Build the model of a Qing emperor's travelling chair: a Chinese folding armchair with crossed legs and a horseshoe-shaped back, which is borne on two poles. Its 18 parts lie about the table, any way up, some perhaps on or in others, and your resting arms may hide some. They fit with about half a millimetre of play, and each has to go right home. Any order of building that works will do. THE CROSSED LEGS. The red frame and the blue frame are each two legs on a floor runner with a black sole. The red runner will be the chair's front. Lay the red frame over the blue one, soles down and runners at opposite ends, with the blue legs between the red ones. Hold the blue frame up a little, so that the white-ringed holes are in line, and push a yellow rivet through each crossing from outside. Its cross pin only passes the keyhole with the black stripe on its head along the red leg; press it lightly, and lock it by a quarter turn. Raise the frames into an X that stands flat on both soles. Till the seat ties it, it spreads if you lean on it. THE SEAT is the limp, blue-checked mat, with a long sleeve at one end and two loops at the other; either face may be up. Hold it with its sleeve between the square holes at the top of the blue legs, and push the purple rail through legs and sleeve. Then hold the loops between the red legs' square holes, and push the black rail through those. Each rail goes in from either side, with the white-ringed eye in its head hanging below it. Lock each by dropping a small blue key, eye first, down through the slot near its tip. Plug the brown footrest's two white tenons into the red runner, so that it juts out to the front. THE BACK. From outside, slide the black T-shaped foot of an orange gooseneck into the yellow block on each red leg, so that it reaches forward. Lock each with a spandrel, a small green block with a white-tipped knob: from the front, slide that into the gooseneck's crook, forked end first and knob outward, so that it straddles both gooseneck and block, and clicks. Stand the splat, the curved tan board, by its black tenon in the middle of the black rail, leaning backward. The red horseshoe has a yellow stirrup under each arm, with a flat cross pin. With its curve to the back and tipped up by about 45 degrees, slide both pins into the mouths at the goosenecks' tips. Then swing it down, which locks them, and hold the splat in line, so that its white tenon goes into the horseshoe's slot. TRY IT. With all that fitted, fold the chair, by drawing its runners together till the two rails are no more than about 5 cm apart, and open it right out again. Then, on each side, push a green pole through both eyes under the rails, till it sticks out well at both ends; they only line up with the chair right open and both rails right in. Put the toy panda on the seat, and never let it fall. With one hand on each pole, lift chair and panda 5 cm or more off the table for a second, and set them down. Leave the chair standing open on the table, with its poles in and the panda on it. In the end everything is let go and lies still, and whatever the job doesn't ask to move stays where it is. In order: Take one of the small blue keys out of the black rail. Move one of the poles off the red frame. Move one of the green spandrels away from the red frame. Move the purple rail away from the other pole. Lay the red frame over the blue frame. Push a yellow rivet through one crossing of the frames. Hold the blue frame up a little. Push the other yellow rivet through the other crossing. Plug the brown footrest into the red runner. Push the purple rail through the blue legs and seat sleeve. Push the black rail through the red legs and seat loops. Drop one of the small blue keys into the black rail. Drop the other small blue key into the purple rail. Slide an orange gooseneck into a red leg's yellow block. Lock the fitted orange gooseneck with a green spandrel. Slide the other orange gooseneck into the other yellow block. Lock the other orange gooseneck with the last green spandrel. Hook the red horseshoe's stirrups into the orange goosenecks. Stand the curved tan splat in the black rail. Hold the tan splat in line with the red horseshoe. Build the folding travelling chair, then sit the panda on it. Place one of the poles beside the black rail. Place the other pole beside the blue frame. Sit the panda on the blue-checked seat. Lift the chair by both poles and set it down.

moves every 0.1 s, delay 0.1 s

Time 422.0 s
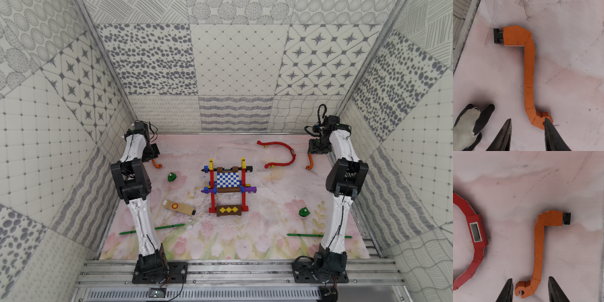C551 R617700412497595532600504497037 L401704405489597522589500545035

R509514495495504497500
R509514495495503497500
R508514495495503497500
R508514495496502497500
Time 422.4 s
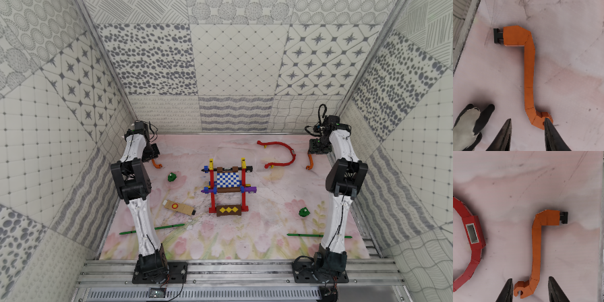C551 R618700412498595531600504495037 L401704405489597522589500545035

R507512496496502498500
R505508497497501499500
R503506498
hold
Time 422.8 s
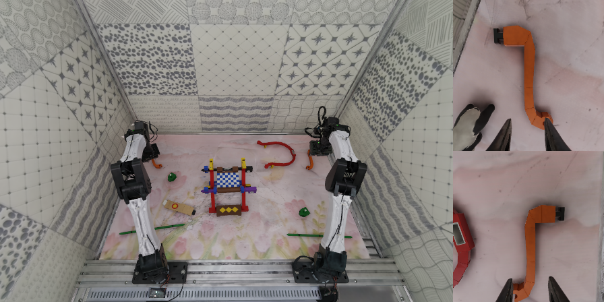C551 R620704411500596527600502493037 L401704405489597522589500545035

R499497500
R499495501
R499495502
R499496502
R499496501
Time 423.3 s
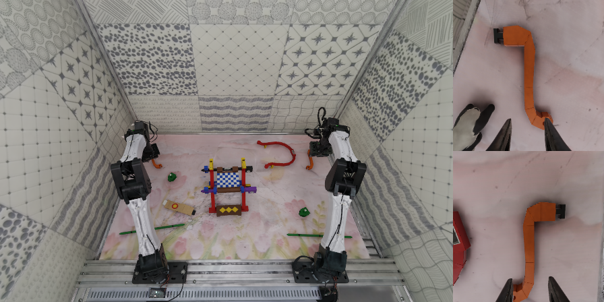C551 R620704411501597526600501492037 L401704405489597522589500545035

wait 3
R499508502 L499508503
R499515504 L498515505
R499520506 L498520506
R499522506 L498524505
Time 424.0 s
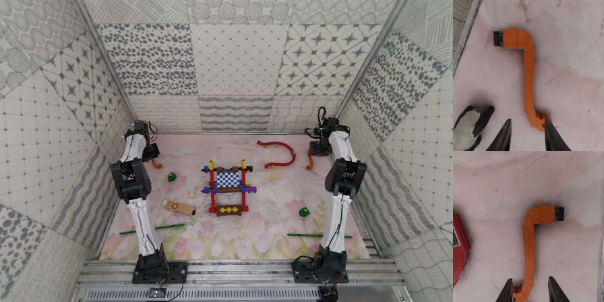C551 R620704411501596527600501492037 L401704406488597523589500545035

R500522505 L499523504
R500524503499500500492 L498519504499501500493
R500523503499500500492 L498516504500501500493
R500522503499500500495 L498516503
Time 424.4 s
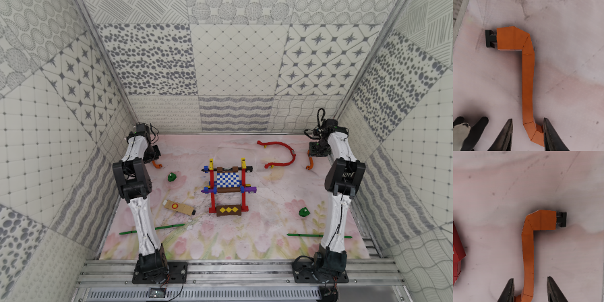C551 R621707413501596528600501492032 L400710407489597523590500545031

R500521504 L498516503
R499522503 L498517503
R499521502 L498516502
R499519500 L498512501
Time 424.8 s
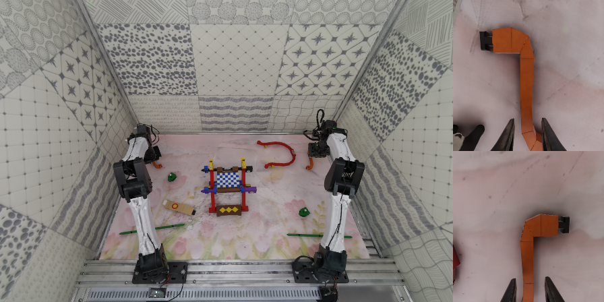C551 R621710414501596529600501492030 L400712408488597523590500544029

R499516500 L498509500
R499514499 L498508500
R499513499 L498508499
R499513499 L498508499
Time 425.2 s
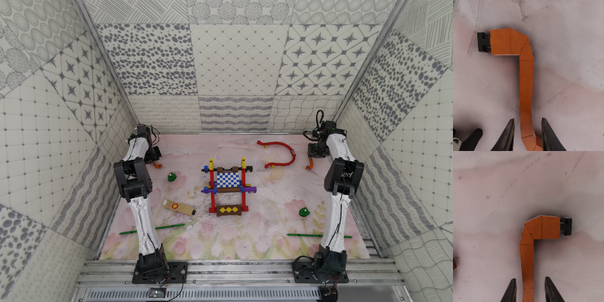C551 R621711414501596529600501492030 L400713409488596523590500544029

R499512499 L498507499
R499509499 L499505499
R499504499 L499502500
hold
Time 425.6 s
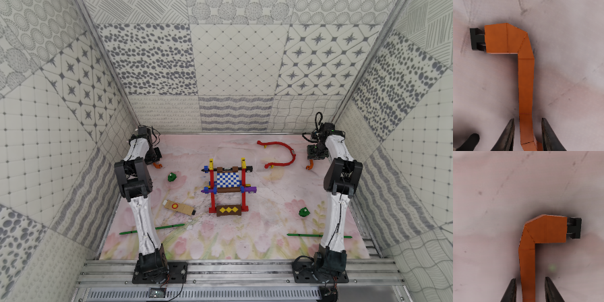C551 R621715414501596527600501492030 L400715409489597522590501544029

R499498501
R500496501
R500496501
R500496501
R500496501
R500496501
R500496501
R500496501
R500497501501500500470 L500499500500500500471
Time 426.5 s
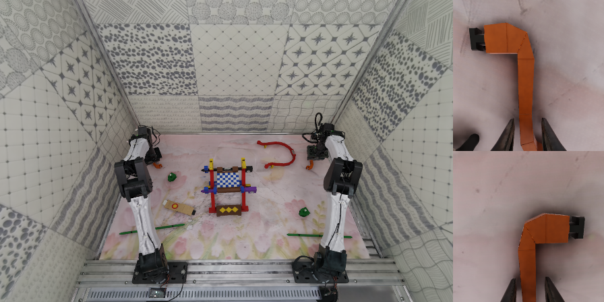C551 R621715413501596527600501492030 L400715409489597522590501544029

R500497501501500500470 L500499500500500500471
R500497501501500500488 L500499500500500500488
R500497501501500500488 L500499500500500500488
R500497501501500500488 L500499500500500500488
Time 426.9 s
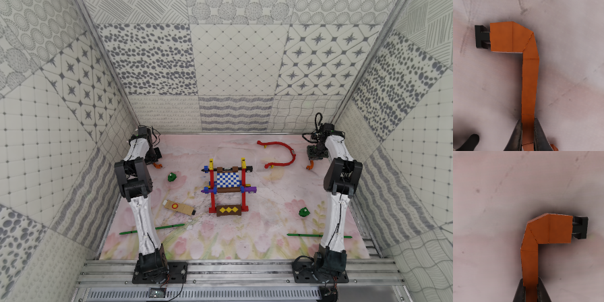C551 R621715413501596527600501492012 L400715409489597522590501544013

R500497501
R500497500
R500487500 L500489500
R500477500 L500479501
R500467500 L500470501
R500463500 L500468499
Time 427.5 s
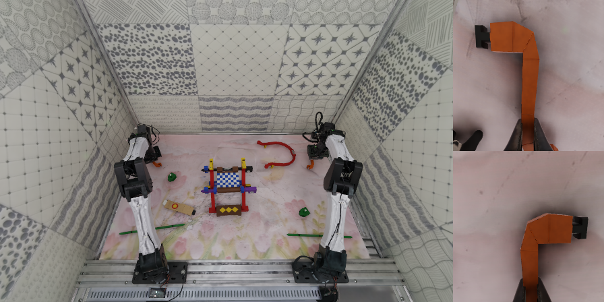C551 R621712414501596528600501492012 L400712410488597523590500544012

R499478496 L501480495
R498496492495500501490 L502491493497499499490
R498509490493500501490 L502500492496499499490
R499512493494500501490 L501501494
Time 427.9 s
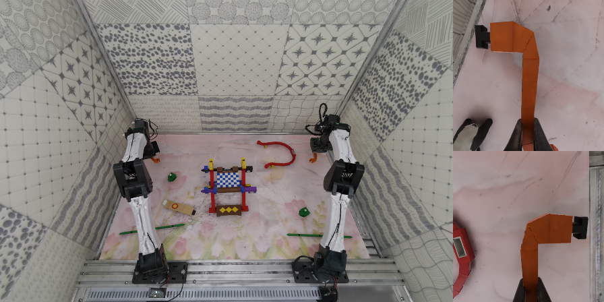C551 R621701415502595532600500492012 L399705410488596524590500544012

R499516494495500501490 L500500497
R499518495495500501490 L500500498
R499515496496500501490
R499512497497500501490
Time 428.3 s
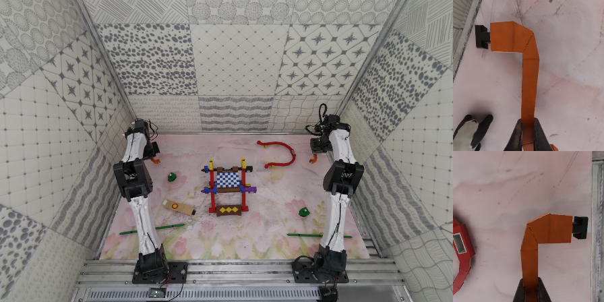C551 R621702414501596529600501492012 L400705409489597522590501544012

R500506499
hold
R500498501
R500497501
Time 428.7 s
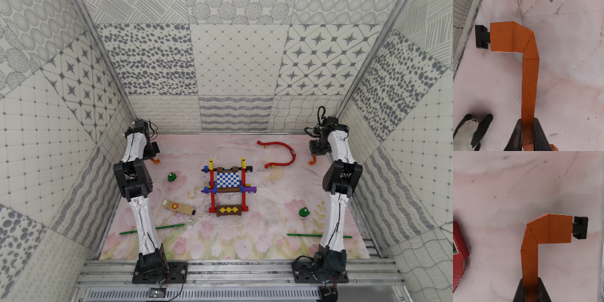C551 R621705413501597526600501492012 L400705409489597522590501544012

R500496502
R501496502
R501496502
R501497502
R500499500
hold
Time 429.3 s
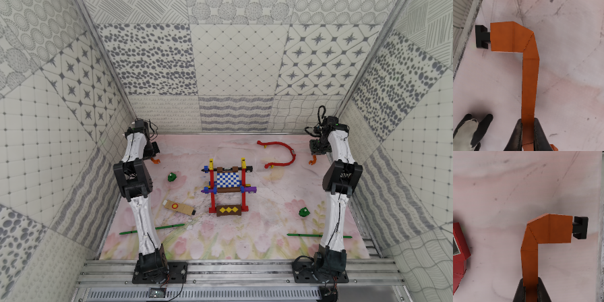C551 R621704414501596527600501492012 L400705409489597522590500544012

hold
L515501498
L530501495
L543502492500499500490
L549491494503498501490
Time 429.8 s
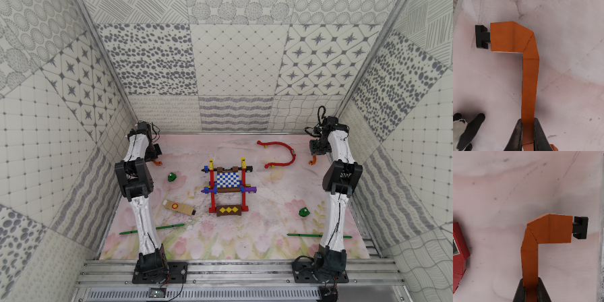C551 R621705414501596527600501492012 L404710407490598518590501544012

R500497501 L546479499507497503490
R500497501 L540475500508495504490
R500496501 L537478499507495504490
R500497501 L537483496505494503490
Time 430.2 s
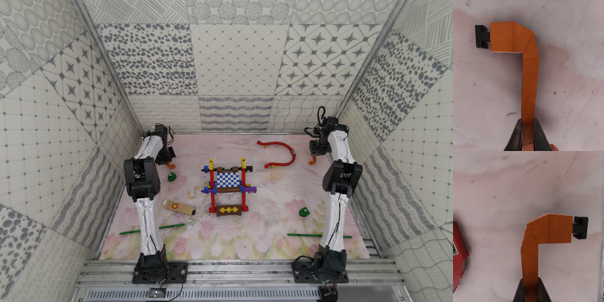C551 R621705414501596526600501492012 L421710404491598517590501544012

R500497501 L538487494504495503490
R500497501 L539487493504495503490
R500497501 L539485493504495503490
R500497501 L539484493505494503490
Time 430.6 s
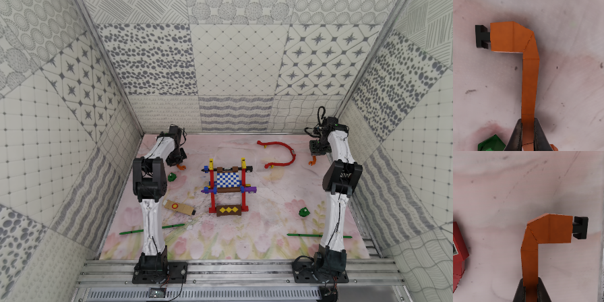C551 R621705414501596526600501492012 L436711403490598517589501546012

R500497501 L538484493505494503490
R500497501 L534485492504494503490
R500497501 L529485493504495502490
R500497500 L519486493503495502490
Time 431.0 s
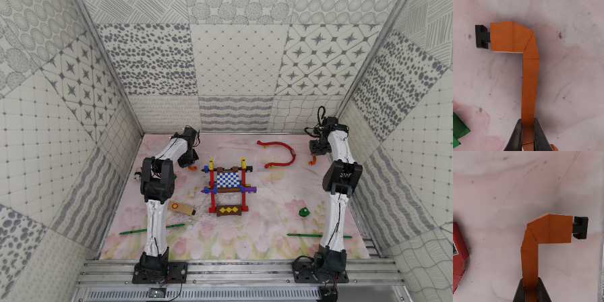C551 R621705414501596527600501492012 L450711401489598519588501548012

R500498500 L509492494503496503490
L502497495502497503490
L500501496502498503490
L500501497502498503490
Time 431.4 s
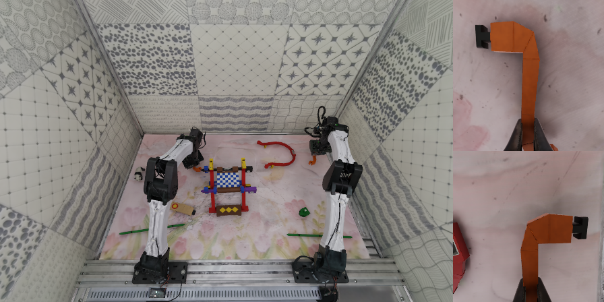C551 R621705414501596527600501492012 L455712400489598519586500550012

L501502498503499503490
L501502498502499503490
L500502497502500503490
L499501498502500503490
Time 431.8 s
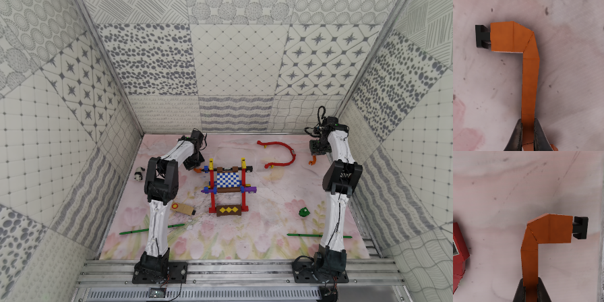C551 R621705414501596527600501492012 L456714400488597519586500551012

L498503497501500503490
L498503498501500503490
L498502498501500503490
L498502497501500503490
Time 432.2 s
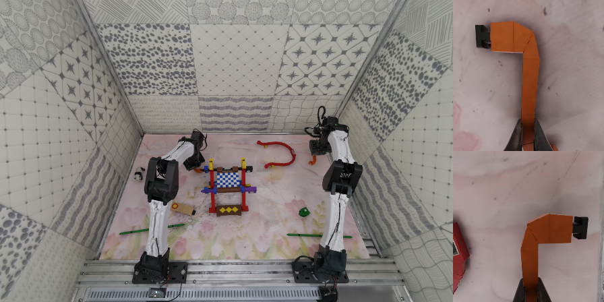C551 R621705414501596527600501492012 L456715400489597521586499551012

L498501496500500503490
L498501495500500503490
L498501495
L498501495
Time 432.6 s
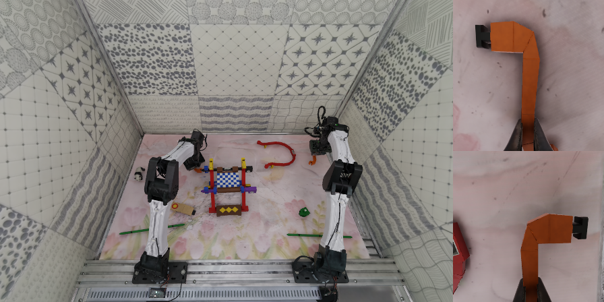C551 R621705414501596527600501492012 L456715400488597521586499552012

L498500495
L498500495
L498500495
L498500495
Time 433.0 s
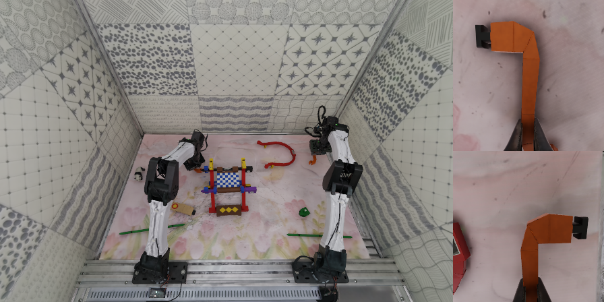C551 R621704414501596527600501492012 L456715400487597523586499552012

L498500495
L498500495
L498500496
L499500496
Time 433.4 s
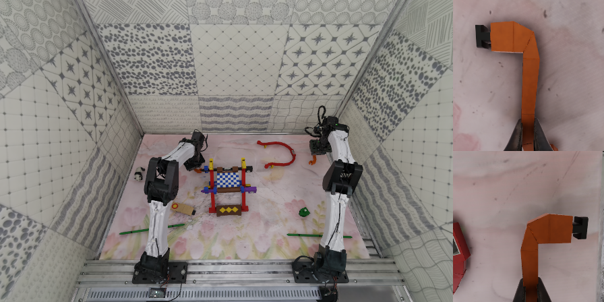C551 R621704414501596527600501492012 L456715400487597523586500552012

L499500497
L499500497
L499500498
hold
hold
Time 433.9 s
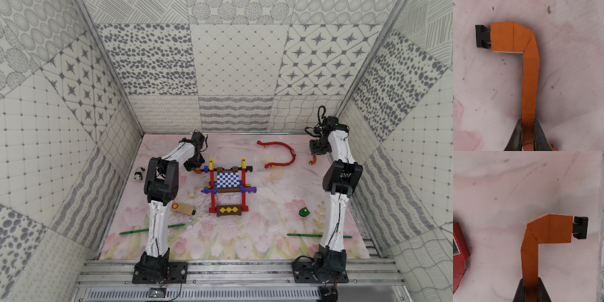C551 R621704414501596527600501492012 L455715399486597521585501552012

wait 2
R489493494505503505490 L500500501500500500516
R477485488510506510490 L500500501500500500516
R479483491511506509490 L500500501500500500514
R475472504518507511490 L503488504
